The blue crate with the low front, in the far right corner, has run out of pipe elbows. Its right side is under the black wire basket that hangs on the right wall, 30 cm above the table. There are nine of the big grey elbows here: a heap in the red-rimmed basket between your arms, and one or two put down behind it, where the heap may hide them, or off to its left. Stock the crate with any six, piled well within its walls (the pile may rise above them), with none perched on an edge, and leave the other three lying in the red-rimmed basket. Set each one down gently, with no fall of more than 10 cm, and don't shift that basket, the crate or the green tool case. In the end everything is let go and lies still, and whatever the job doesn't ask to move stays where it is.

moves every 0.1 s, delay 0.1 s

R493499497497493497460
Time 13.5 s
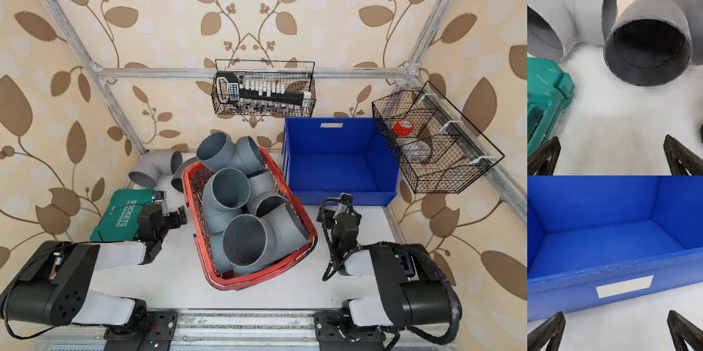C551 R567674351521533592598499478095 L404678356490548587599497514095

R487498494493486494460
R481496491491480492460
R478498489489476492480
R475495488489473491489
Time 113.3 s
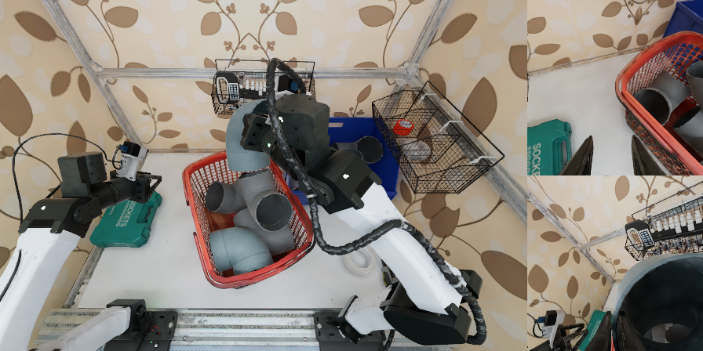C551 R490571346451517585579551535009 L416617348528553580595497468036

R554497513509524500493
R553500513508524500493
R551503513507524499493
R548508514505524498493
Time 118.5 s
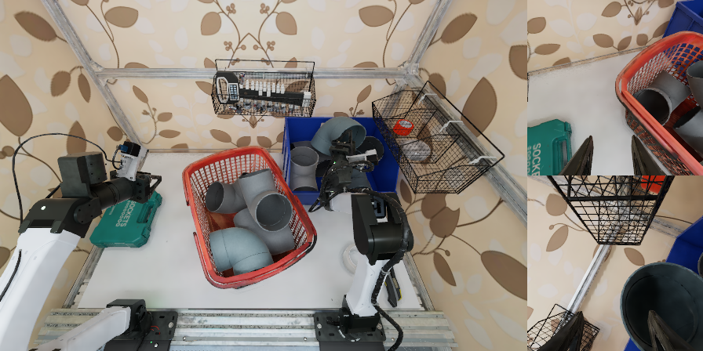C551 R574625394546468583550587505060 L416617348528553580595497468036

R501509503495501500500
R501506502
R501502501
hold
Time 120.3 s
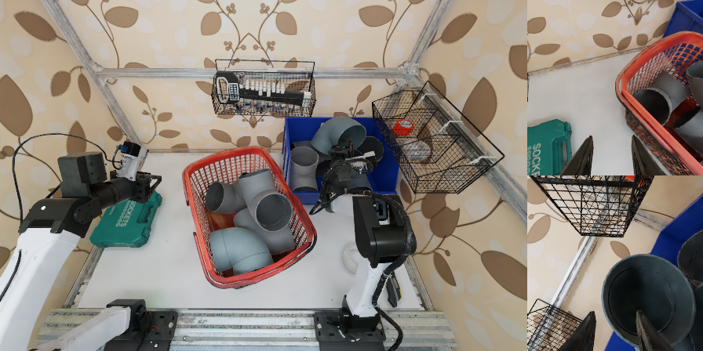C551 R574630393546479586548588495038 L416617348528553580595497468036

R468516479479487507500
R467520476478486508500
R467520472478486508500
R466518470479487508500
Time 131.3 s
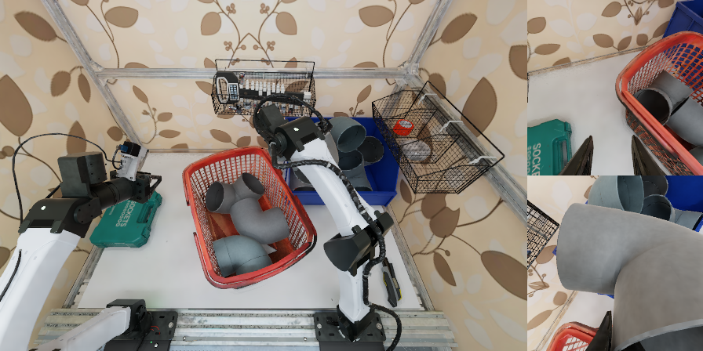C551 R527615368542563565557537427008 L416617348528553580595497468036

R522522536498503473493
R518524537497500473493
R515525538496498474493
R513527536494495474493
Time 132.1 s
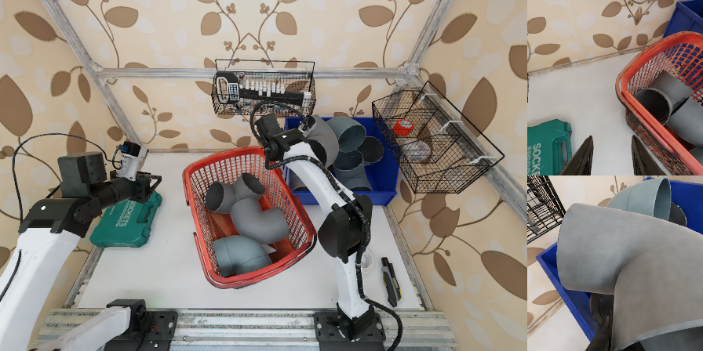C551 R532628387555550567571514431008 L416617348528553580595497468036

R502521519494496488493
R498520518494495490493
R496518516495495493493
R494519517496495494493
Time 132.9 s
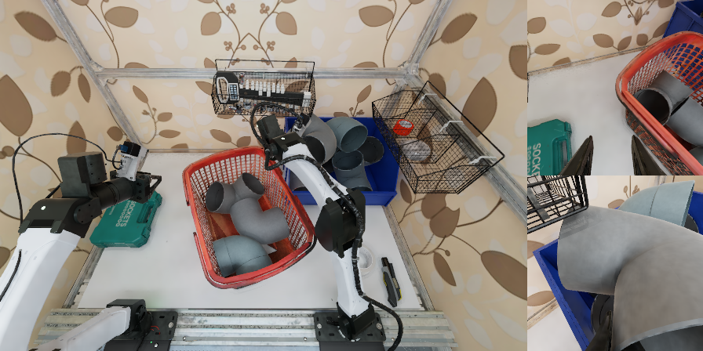C551 R531633395555547569576505436008 L416617348528553580595497468036

R506517506496502495493
R507513504496502496493
R508512502496502496493
R508512501495502496533
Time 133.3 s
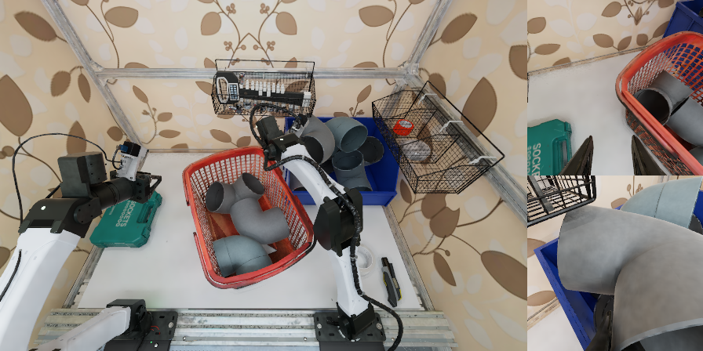C551 R530634396555546570577505436008 L416617348528553580595497468036

R508512500495502496533
R508514500495502496525
R507520498493501496500
R505522498493501496500
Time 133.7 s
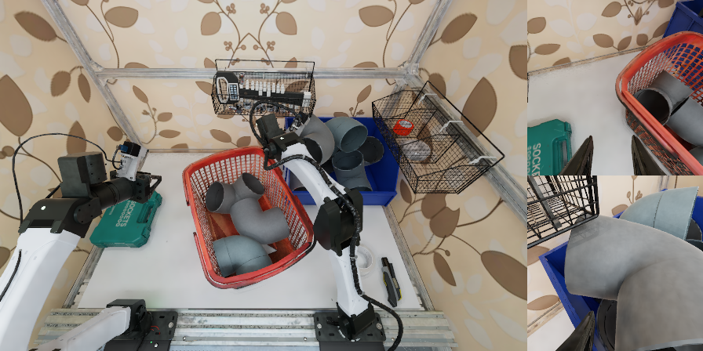C551 R531632397556544570576506436040 L416617348528553580595497468036

R504520498493501497500
R503515497494500498500
R502509497496500499500
R501501498
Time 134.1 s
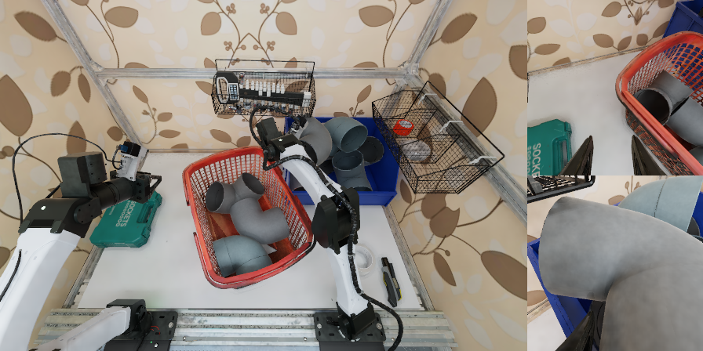C551 R532637397558547567576499435040 L416617348528553580595497468036

R500498499
R499497499
R499497499
R499497499
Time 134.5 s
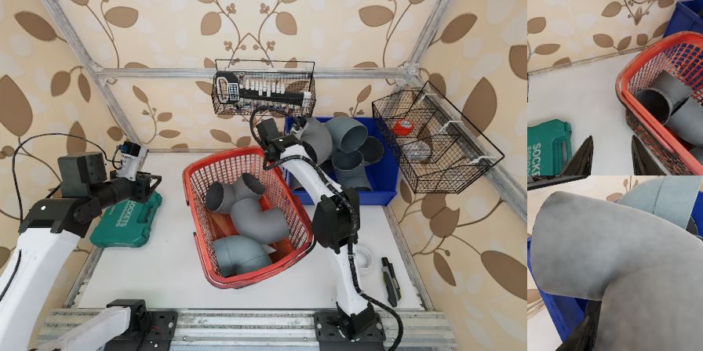C551 R532638396558547566576498435040 L416617348528553580595497468036

R499497499
R499497499
R499496500
R499496500
R499495500
R499495500
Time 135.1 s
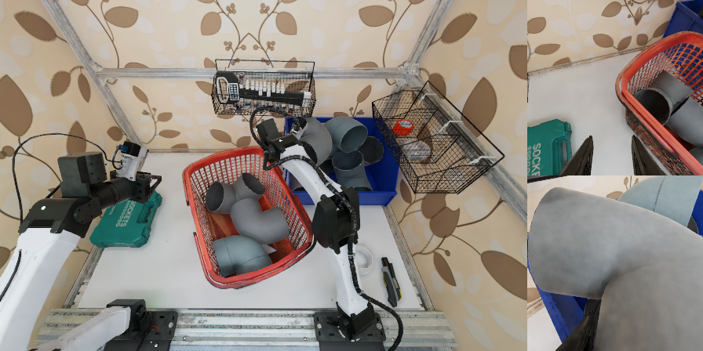C551 R532638396558548566576498435040 L416617348528553580595497468036

R499495500
R500495500502500501460
R500495500502500501460
R501495499501501500481
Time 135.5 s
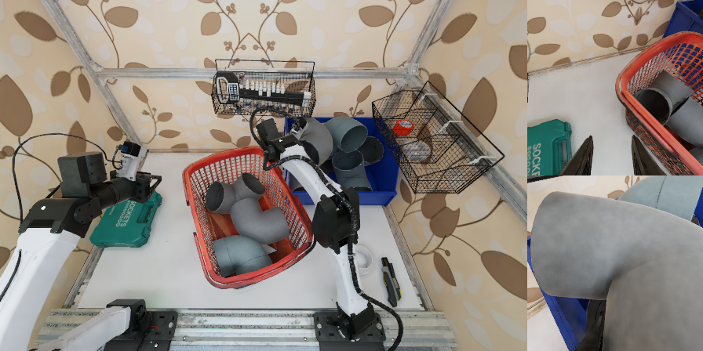C551 R531638397557548567577499436014 L416617348528553580595497468036

R502495498501501499492
R502495498501501499492
R502495499501501499492
R503494504502497500492
R504493509504493500492
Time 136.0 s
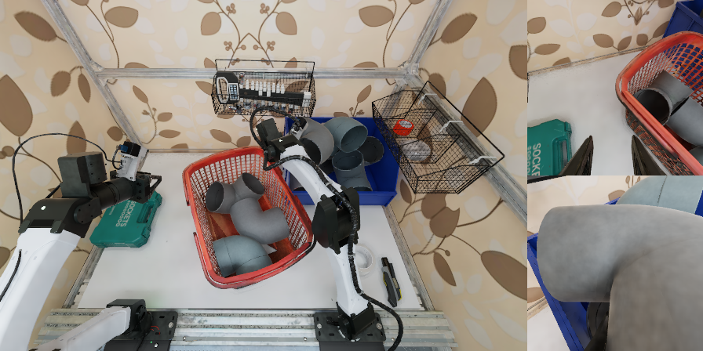C551 R531638397556548567577500436009 L416617348528553580595497468036

R508495509503490499492
R511496509502490499492
R512497510502491498492
R510498510502492498492
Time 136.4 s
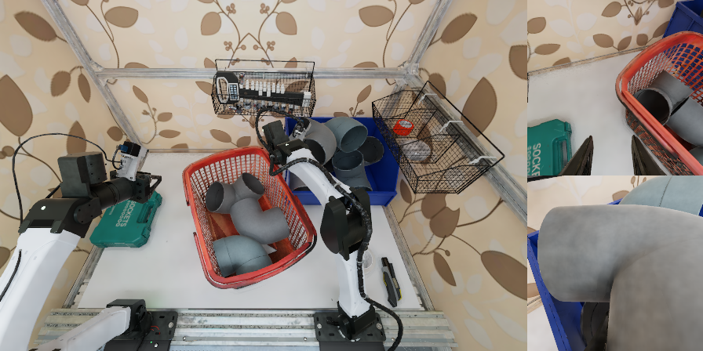C551 R535638396552548571581499441009 L416617348528553580595497468036

R504498509502493498492
R503498508502494498492
R504499507502495498492
R507500505502496498492
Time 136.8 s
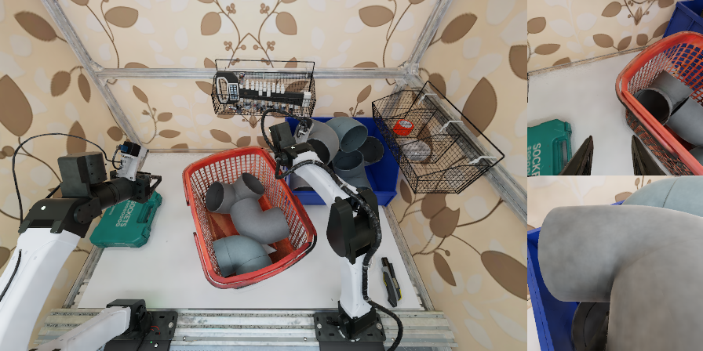C551 R537639396549548573584497446009 L416617348528553580595497468036

R508501504501496498492
R507501505501497498492
R506500505
R506501505501499498532
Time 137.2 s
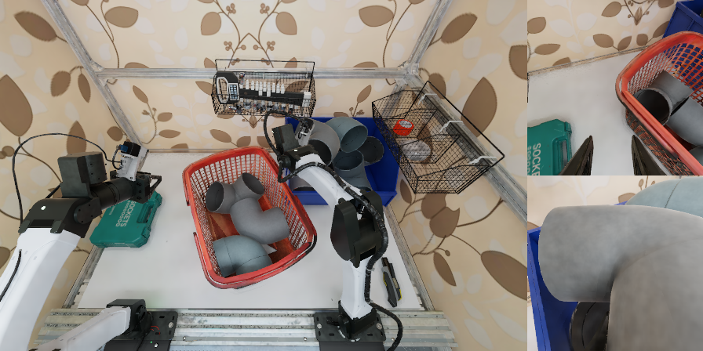C551 R537639396546547575586497449009 L416617348528553580595497468036

R506501505501500499532
R505501505501500499524
R502501506
R498501504
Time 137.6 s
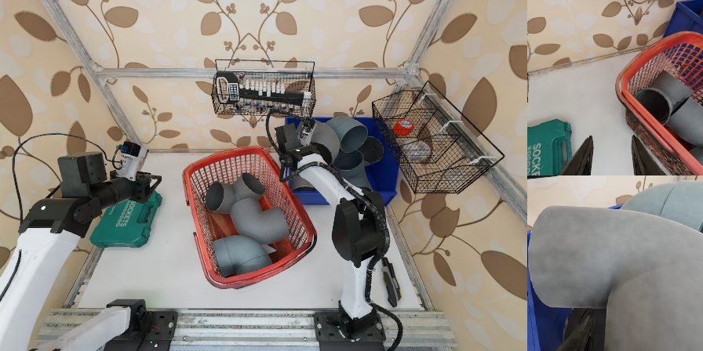C551 R539639396547547575586496449039 L416617348528553580595497468036

R498502504
R498503503
R498504502
R499505501
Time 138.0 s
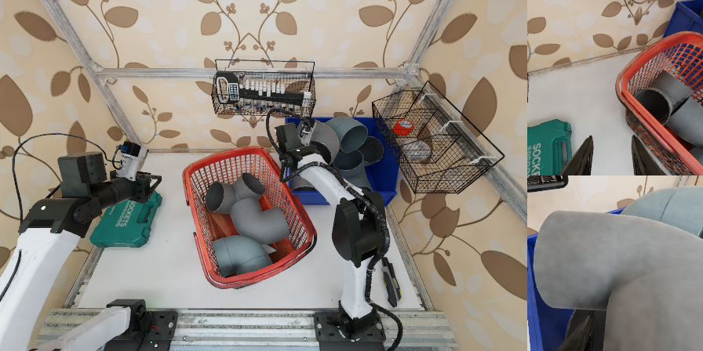C551 R539638397547545576586496449039 L416617348528553580595497468036

R499505501
R499505501
R499505501
R499505501
R499505501
R499505500
R499505501
R499505501
R499505500
R499503500
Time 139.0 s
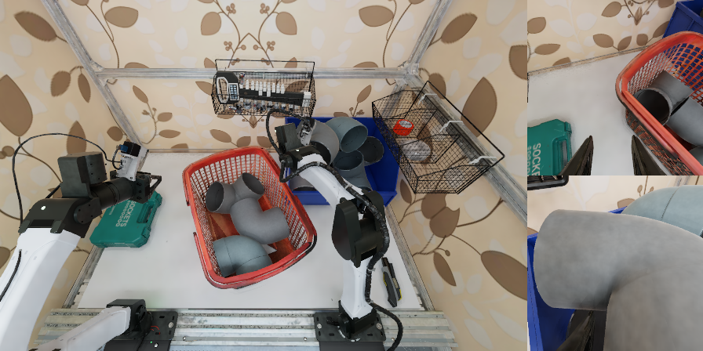C551 R539638397547545576586496449039 L416617348528553580595497468036

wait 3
R494499488498501500500
R487498477497502499500
R477485470502502500500
R466469466509500501500
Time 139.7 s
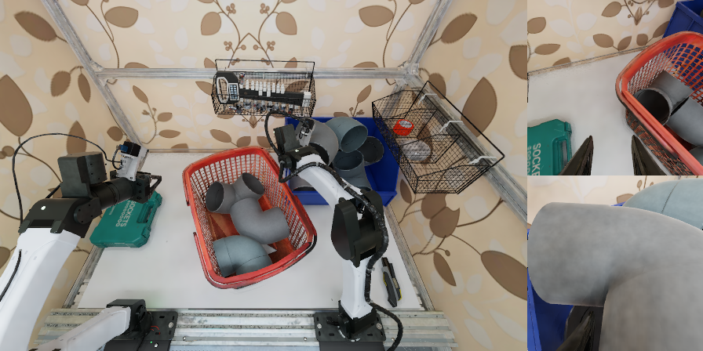C551 R537640395548547574586495449039 L416617348528553580595497468036

R477448458514496501500
R490431451518493501500
R503437464516495501500
R519433468516497499500
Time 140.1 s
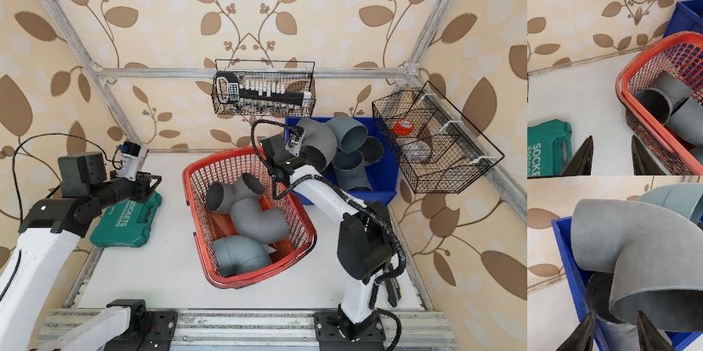C551 R529633383542542580589497455039 L416617348528553580595497468036

R528440469513496497500
R534451466510497495500
R535447468511497496500
R523456481510498499500
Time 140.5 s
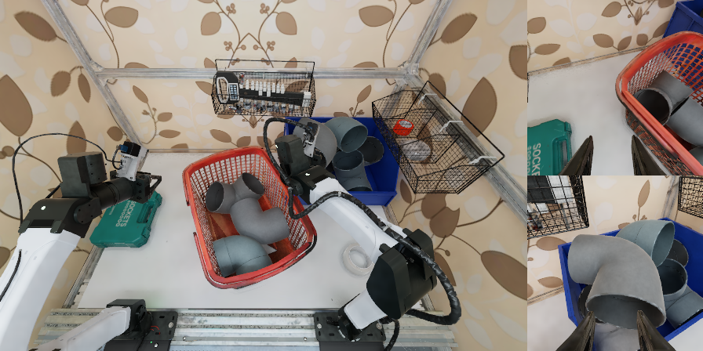C551 R537619373541532586591499458039 L416617348528553580595497468036

R511473490506498499500
R501487497502497500500
R500495499
R499495498
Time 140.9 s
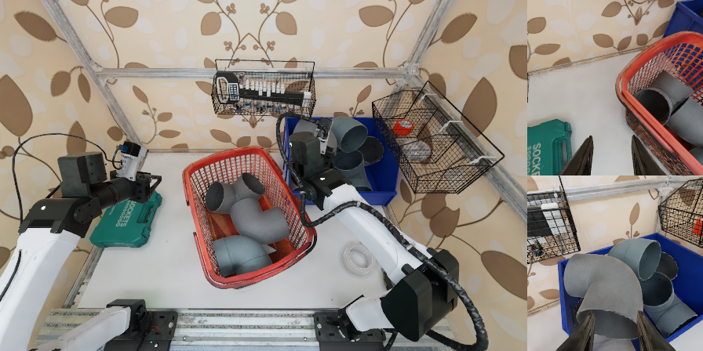C551 R541612370540526588591501458039 L416617348528553580595497468036

R500495498
R501494497
R502494497
R502494497
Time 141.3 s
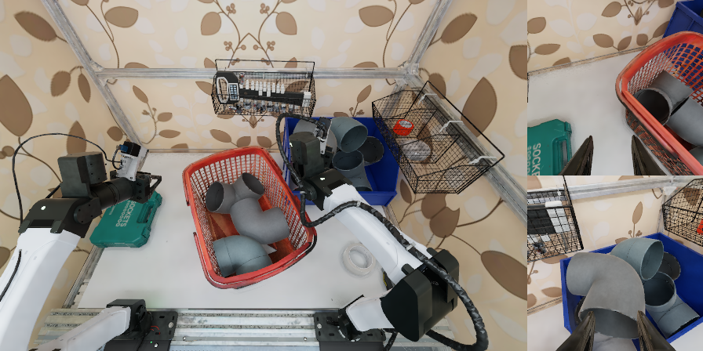C551 R540612370539527588592501460039 L416617348528553580595497468036

R502495497
R502497498
hold
hold
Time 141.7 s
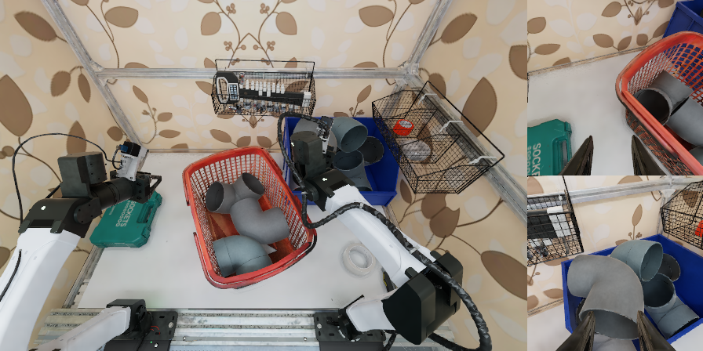C551 R541610369538526589592502460039 L416617348528553580595497468036

hold
hold
hold
hold
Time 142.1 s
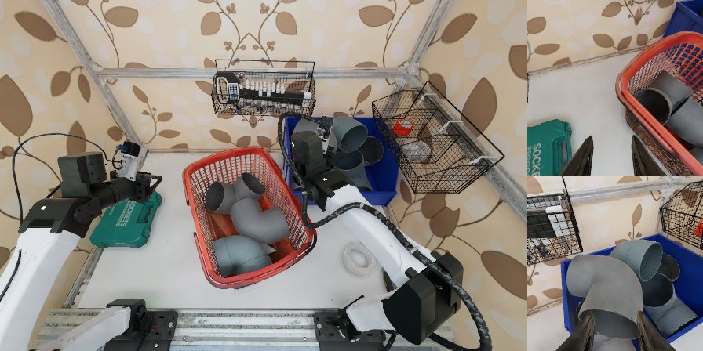C551 R541610369538526589592502460039 L416617348528553580595497468036

hold
hold
hold
hold
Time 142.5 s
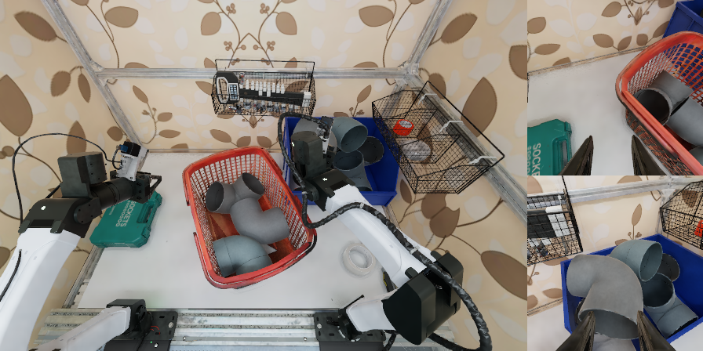C551 R541610369538526589592502460039 L416617348528553580595497468036

hold
hold
hold
hold
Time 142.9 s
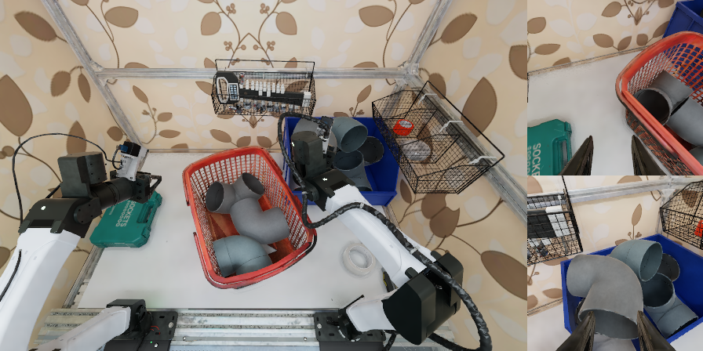C551 R541610369538526589592502460039 L416617348528553580595497468036

done
